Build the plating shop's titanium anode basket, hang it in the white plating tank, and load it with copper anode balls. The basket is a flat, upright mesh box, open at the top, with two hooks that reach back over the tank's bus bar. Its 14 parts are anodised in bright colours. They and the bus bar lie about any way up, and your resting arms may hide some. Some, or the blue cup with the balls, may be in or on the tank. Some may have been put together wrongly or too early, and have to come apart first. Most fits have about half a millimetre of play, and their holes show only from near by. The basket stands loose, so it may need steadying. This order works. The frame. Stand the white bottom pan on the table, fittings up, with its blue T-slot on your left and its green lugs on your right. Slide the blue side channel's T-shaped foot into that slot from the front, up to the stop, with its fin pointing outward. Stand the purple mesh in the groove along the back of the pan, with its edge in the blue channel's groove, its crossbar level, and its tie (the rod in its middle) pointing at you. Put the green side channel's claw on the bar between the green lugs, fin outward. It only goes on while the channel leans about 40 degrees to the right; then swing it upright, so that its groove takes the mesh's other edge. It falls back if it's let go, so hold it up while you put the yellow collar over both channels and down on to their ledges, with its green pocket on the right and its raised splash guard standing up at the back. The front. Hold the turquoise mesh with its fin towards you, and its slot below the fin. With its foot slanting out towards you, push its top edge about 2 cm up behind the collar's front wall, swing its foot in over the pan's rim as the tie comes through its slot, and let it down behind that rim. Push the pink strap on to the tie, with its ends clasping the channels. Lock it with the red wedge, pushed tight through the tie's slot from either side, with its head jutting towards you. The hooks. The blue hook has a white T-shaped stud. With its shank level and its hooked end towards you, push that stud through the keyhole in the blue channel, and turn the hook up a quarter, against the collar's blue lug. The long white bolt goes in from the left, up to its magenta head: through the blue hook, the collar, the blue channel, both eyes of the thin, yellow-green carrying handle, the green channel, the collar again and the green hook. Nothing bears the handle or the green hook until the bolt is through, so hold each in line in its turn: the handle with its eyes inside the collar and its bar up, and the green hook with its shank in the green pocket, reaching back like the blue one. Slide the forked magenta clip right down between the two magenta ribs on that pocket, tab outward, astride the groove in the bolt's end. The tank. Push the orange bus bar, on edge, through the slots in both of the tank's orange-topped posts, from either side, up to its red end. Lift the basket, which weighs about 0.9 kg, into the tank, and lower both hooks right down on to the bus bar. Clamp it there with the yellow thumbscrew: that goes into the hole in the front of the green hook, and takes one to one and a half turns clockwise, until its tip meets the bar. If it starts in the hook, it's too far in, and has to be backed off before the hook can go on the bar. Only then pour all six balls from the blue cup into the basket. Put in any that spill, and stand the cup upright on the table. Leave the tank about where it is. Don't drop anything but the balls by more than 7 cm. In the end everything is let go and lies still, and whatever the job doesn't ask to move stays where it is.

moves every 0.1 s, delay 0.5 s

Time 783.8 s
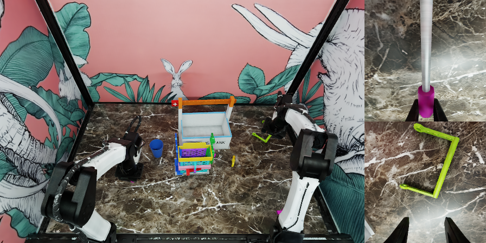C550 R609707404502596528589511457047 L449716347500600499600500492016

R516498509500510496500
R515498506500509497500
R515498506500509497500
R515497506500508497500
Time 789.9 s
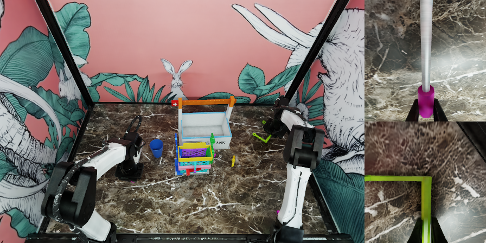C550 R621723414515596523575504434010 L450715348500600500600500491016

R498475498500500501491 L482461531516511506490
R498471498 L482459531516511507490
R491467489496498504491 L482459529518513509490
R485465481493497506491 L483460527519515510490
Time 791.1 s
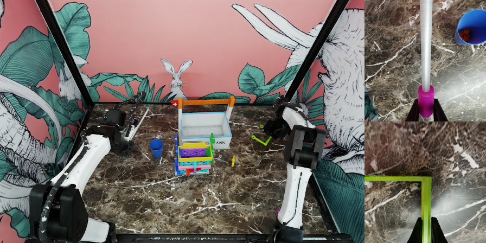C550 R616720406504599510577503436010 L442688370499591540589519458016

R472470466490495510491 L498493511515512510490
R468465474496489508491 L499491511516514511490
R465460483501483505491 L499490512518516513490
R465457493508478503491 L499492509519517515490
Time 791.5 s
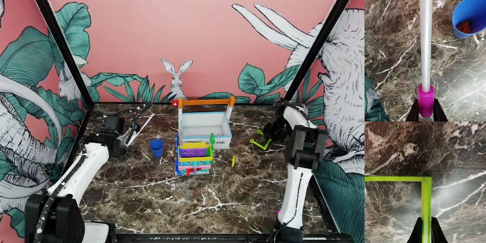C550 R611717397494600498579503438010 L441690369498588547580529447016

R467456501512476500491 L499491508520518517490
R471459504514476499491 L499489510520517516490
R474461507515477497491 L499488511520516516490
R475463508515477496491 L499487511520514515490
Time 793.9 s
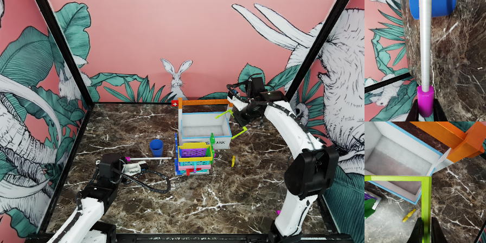C550 R562670397486588545584486553010 L441694363498554584501584446016

R476442489526482494491
R476440487527483494491
R477439486527483494491
R485451490522489497491
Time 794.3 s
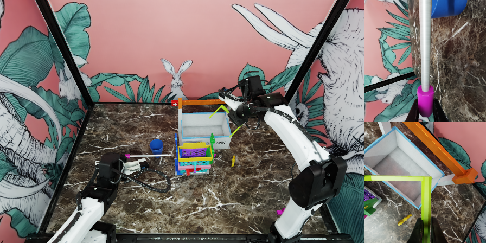C550 R553660395481580556569470566010 L441691364498550587502587450016

R486450489522489497491
R485449486523489497491
R487454488520491498491
R484450484522490498491
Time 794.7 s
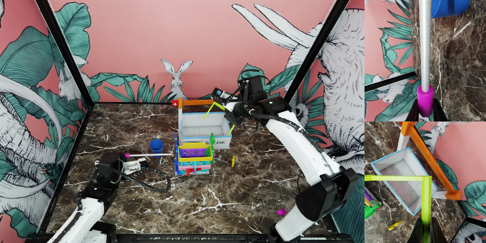C550 R545649391473570566553453571010 L441691365497549587502587451016

R484447481524489497491
R479468485518489495491
R476487492512491494491
R476504500506493493491
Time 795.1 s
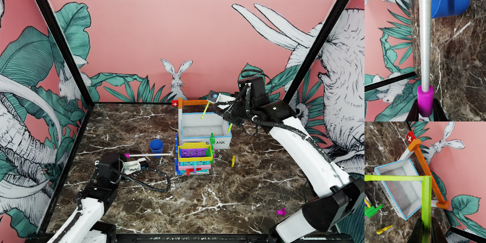C550 R540641387468562572540440569010 L441691365497549587502587451016

R477517503502495493491
R477525505499496493491
R478528504498497493491
R484515504500498496491
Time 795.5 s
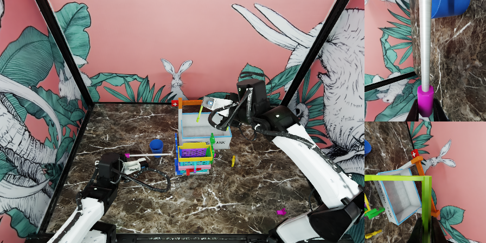C550 R533634381461554575527429565010 L441691365497549587502587451016

R484515502500498496491
R484517501500498495491
R483520500499498494491
R483523499499498494491
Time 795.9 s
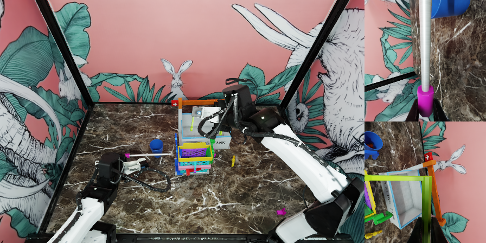C550 R526644381462561569514430570010 L441691365497549587502587451016

R485522499499498494491
R488519499500498495491
R489515500501499496491
R492508500
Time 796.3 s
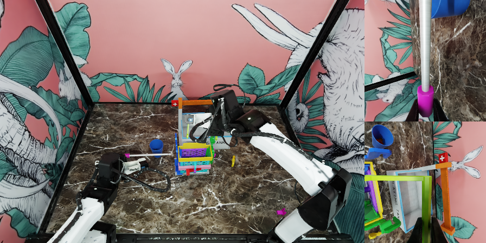C550 R521653381464567565506433574010 L441691365497549587502587451016

R492505502503500500491
R493503502503500501491
R493502503503500501491
R493499503503500501491
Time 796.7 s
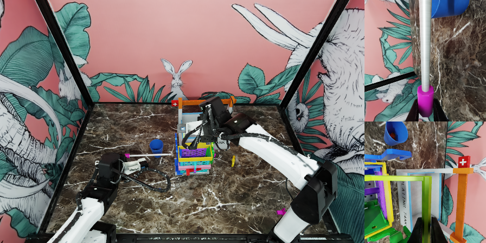C550 R517664380468574559498437578010 L441691364497550587502587451016

R493498503504500502491
R494498503504500502491
R495499503504500502491
R495498503504500502491
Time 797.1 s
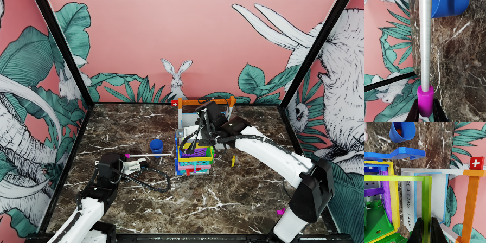C550 R517669379470576558495438579010 L441691364497550587502587451016

R495498503504501502491
R495497503504501502491
R495494503504501502491
R495492503504501503491
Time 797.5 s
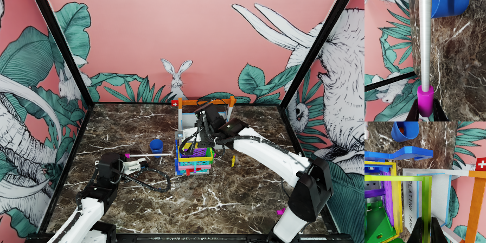C550 R516672379470577557494439579010 L441691364497550587502587451016

R495491503504501503491
R495491503504501502491
R495490503504501502491
R496491502503501502491
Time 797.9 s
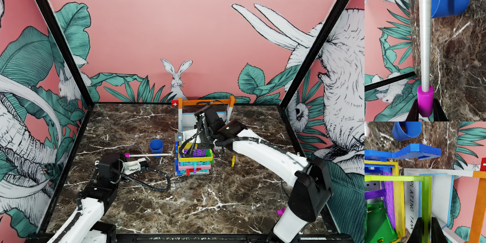C550 R516674379471577557494439579010 L441691364497550587502587451016

R497492502502501502491
R498493502
R499494502
R499494501
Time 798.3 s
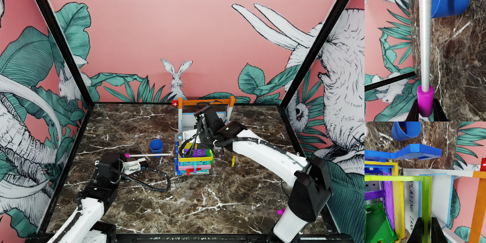C550 R516674379470576558494438578010 L441691364497550587502587451016

R498494501
R499494501
R499496501
hold
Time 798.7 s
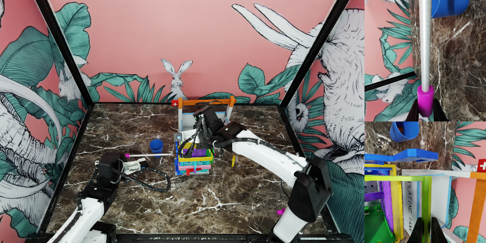C550 R515673379470575559495437578010 L441691364497550587502587451016

hold
hold
R500504500
R500507500
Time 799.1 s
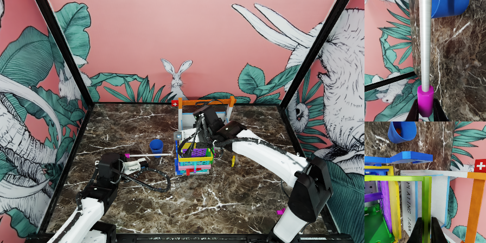C550 R515672380470574560496436577010 L441691364497550587502587451016

R500510500501500500491
R501514500
R501518499
R502517499
R501513500
R501514500
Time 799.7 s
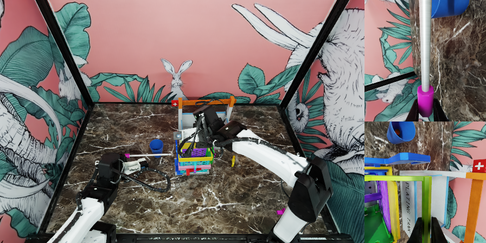C550 R515672380469574560496436577010 L441691364497550587502587451016

R502516499
R502517499
R502515499
R502512499
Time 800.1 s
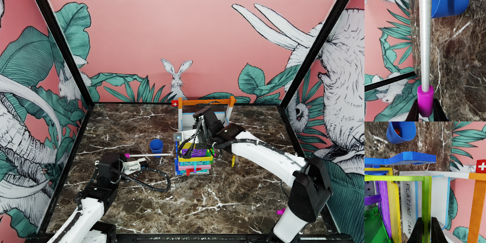C550 R514674380469573561497435576010 L441691364497550587502587451016

R502512498
R502512498
R502512498
R502510498
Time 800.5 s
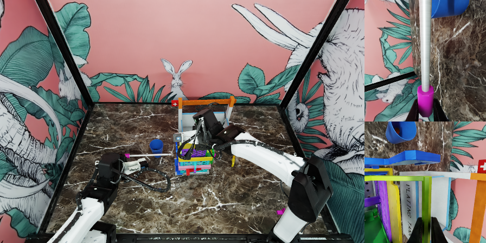C550 R514676380469573561497435576010 L441691364497550587502587451016

R502506499
R501504500
R501502500
hold
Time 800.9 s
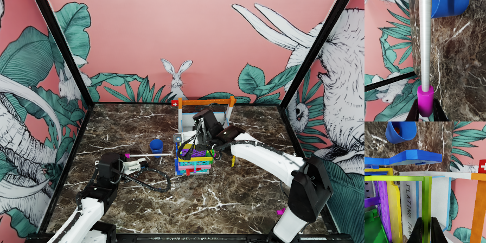C550 R514677380469573561497435576010 L441691364497550587502587451016

R501502500
R501502500
hold
hold
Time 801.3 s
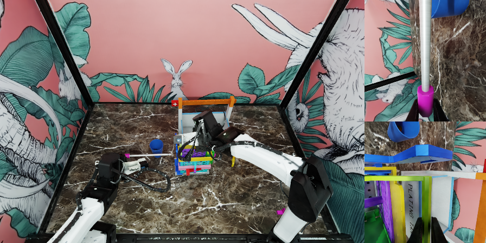C550 R515678380469573561496435576010 L441691364497550587502587451016

hold
hold
R501502500
R501502500
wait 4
L503501501
L506502501
L508503502
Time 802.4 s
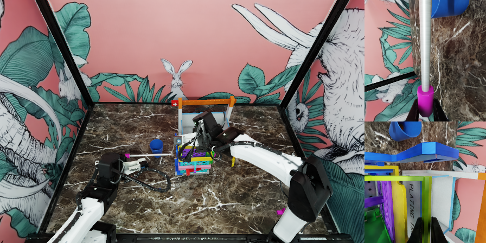C550 R515679380470574560496436576010 L441691364497550587502587451016

L505502502
L501500503
L498498503502497500490
L498497503
L499498502
L499497502
L499498502
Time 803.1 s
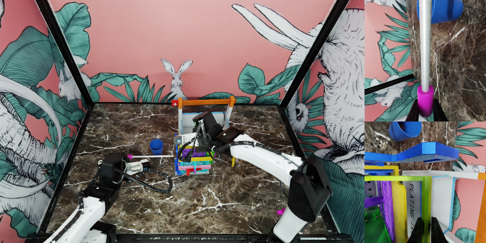C550 R515679380470574560496436576010 L443693364499551586501586449016

hold
hold
hold
hold
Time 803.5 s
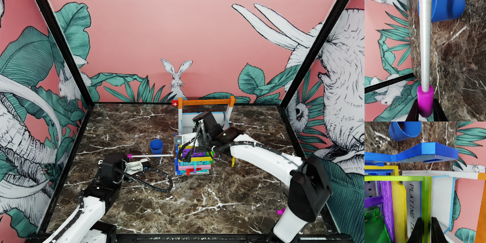C550 R515679380470574561496435576010 L443692365498550586502586450016

hold
hold
L504502499
L507502499
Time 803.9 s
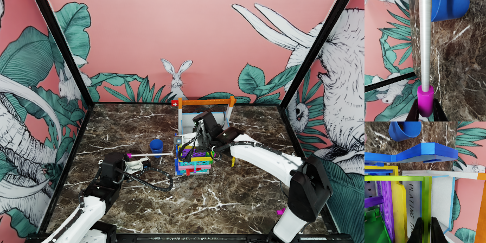C550 R515679380470574561496435576010 L442692365497549587503587451016

L505502499
hold
L498500500
hold
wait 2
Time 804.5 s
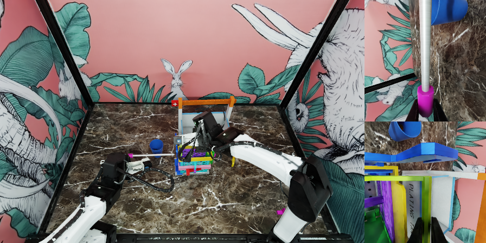C550 R515679380470574561496435576010 L444692365498549587502587451016

hold
hold
L503500500
L506499500
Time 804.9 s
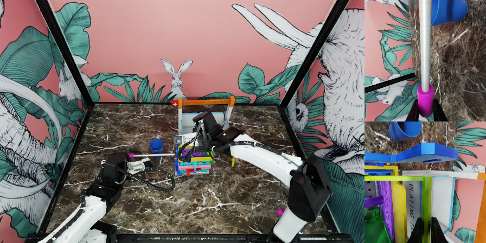C550 R515679380470574561496435576010 L444692365497549587502587451016

L505499500
L502498500
L500497501
L500497501
L500497501
L500497501
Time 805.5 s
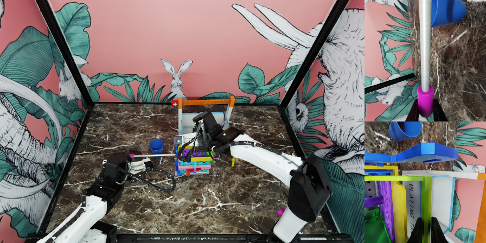C550 R515679380470574561496435576010 L445692365497550587502587450016

L500497501
L500497501
L500497501
L500497501
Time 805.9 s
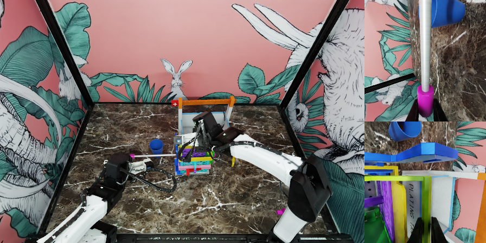C550 R515679380470574561496435576010 L445692365497550587502587450016

L500497501
L500497500
L500497500
L500498500
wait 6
L501500501
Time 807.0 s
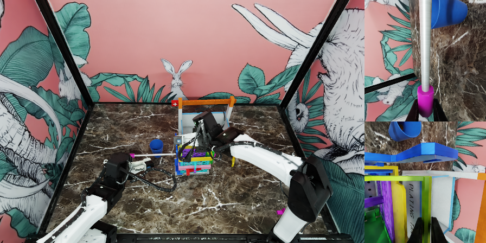C550 R515679380470574561496435576010 L446692365497549587503587451016

L502500502
L505500502
L507501502
L508501501
L507501501
L505500501
L504500501
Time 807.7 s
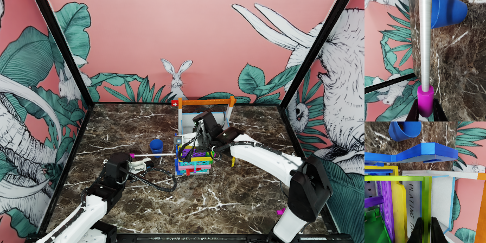C550 R515679380470574561496435576010 L446692365497549587502587451016

L503500502
L502500502
L502500501
L502500501
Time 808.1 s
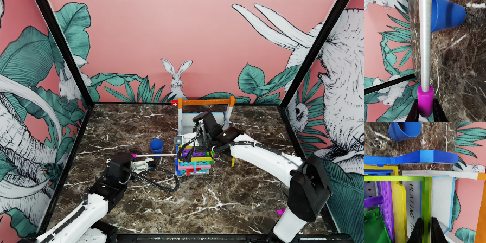C550 R515679380470574561496435576010 L447692365496550587502587450016

L502500501
L502500501
hold
hold
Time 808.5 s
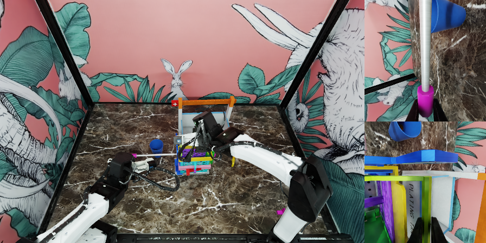C550 R515679380470574561496435576010 L448692365496550587502587450016

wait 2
L503500500
L506501500
L507500501
L507500501
L507500501
L507500500
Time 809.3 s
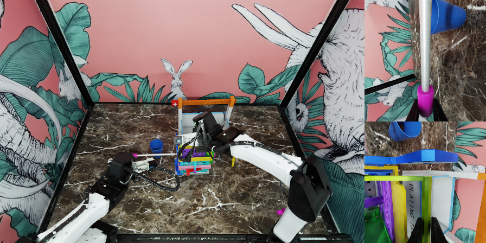C550 R515679380470574561496435576010 L448692365497550587502587450016

L507500500
L507500500
L504500500
hold
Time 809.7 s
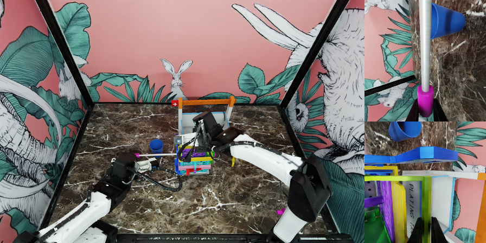C550 R515679380470574561496435576010 L451692366497549587502587451016

hold
hold
L506500500
L512500500
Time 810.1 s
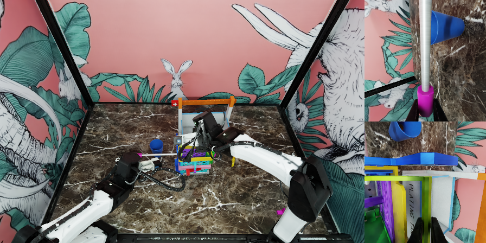C550 R515679380470574561496435576010 L453692366497549587502587451016

L516501500
L516501500
L515501500499499499490
L516501500
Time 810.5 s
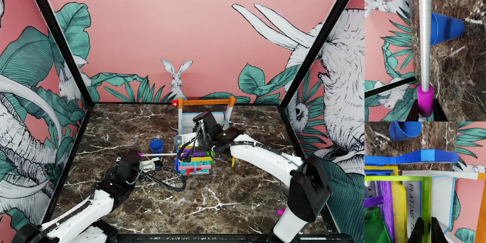C550 R515679380470574561496435576010 L454692366497549587502587451016

L516501500
L516501500
L515501500
L515501500
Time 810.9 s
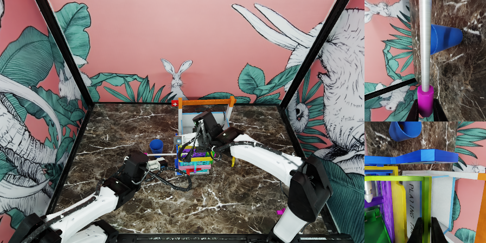C550 R515679380470574560496435576010 L459692366497549587501587451016

L509501500
L508501500
L507501500
L508501500
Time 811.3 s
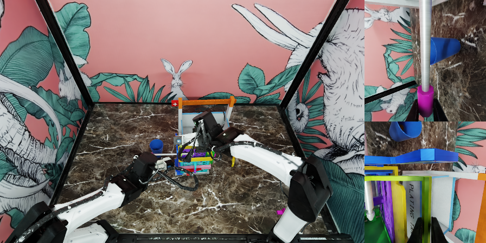C550 R515679380469574560495436576010 L465692366498549587501587451016

L504501500
L503500499
L504500500
L506500500
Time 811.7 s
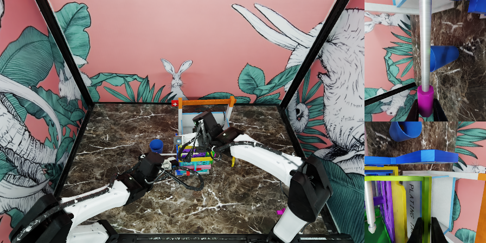C550 R515679380469574560495436576010 L470692367498549587502587451016

L506501500
L503501499
hold
L497500499
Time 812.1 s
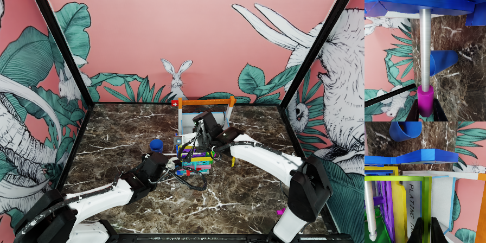C550 R515679380469574560495436576010 L472692367498549587502587451016

L497500500
L497500500
L497500500
L497501500
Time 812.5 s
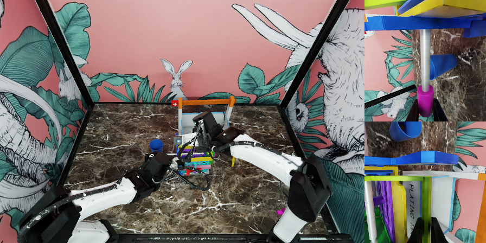C550 R515679380469574560495436576010 L475692367498549587502587451016

L498501500
hold
hold
hold
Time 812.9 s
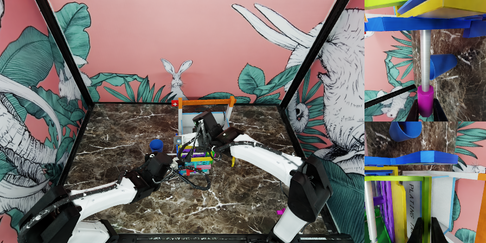C550 R515679380469574560496436576010 L475692367498549587502587451016

hold
R500500500500500501491 L502500500
R500501500 L505501500
L507501501
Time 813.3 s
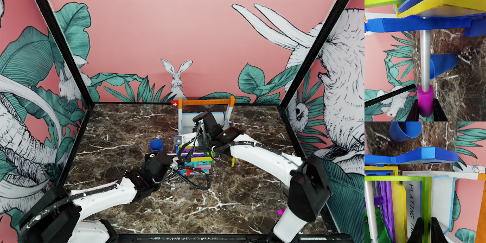C550 R515679380469574560496436576010 L475692367497549587502587451016

L508501501
L508501500
L508501500
L508501500
L508501500
L509501500
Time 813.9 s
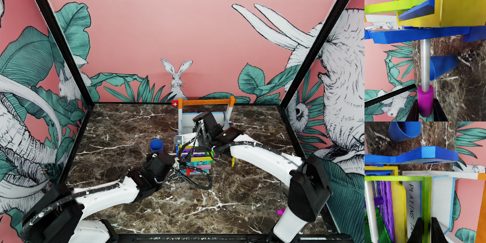C550 R515679380469573561496435576010 L476692367497549587502587451016

L509501500
L507501500
L505501499
R499499498 L504501499
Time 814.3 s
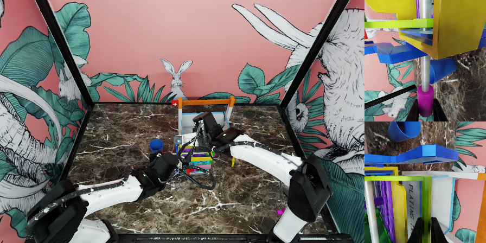C550 R515679380469573561496435576010 L479692367497549587502587451016

R499499498 L504501499
L504501499
L504501499
L504501499
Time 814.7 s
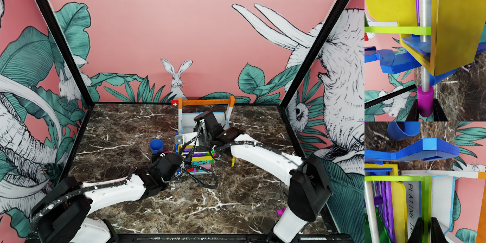C550 R515679381469573561496435576010 L480692367495549587502587451016

L504501499
L504501500
L504501500
L503501500
L503501499
L502501499
L502501499
L502501500
L501500500
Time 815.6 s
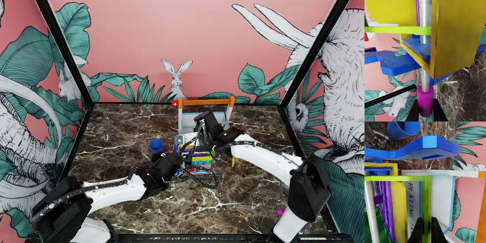C550 R516679381470573561496435576010 L481692367495549587502587451016

L500498500
L502498500
L503498500
L504498501
L505498501
L505498501
L504498500
L504498500
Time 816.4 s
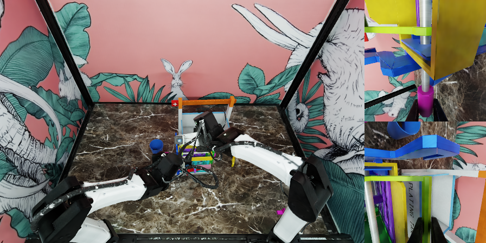C550 R516679380470573561497435576010 L481692367495549587502587451016

hold
hold
hold
hold
